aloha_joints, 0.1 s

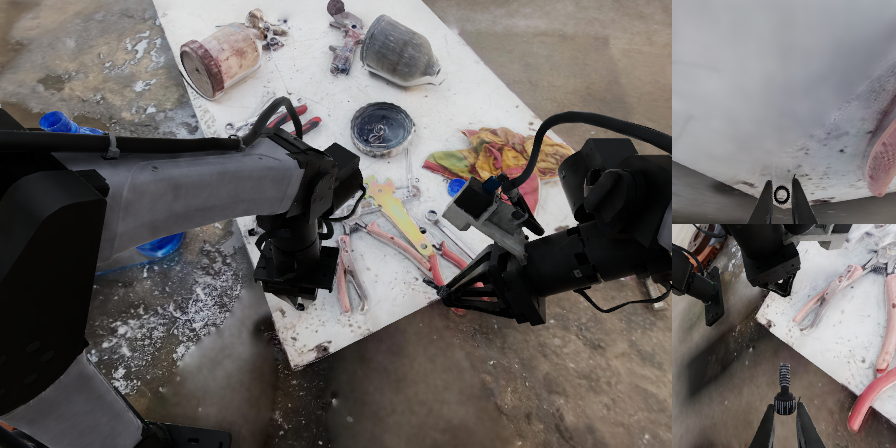R joints 4 87 52 -63 -50 -56, 205 -106 116, -14 76 -64, 79 -30 -53, 14. L joints -33 108 65 -61 8 -30, 209 88 17, -27 1 -96, -3 -100 0, 12. Camera 54 -7 562, 46 10 -88, 11 -99 -5
[-0.575, 1.886, 1.138, -1.070, 0.143, -0.518, 0.13, 0.072, 1.513, 0.910, -1.104, -0.866, -0.975, 0.15]

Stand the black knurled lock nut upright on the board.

[-0.572, 1.882, 1.154, -1.069, 0.111, -0.512, 0.06, 0.072, 1.513, 0.910, -1.104, -0.866, -0.975, 0.00]
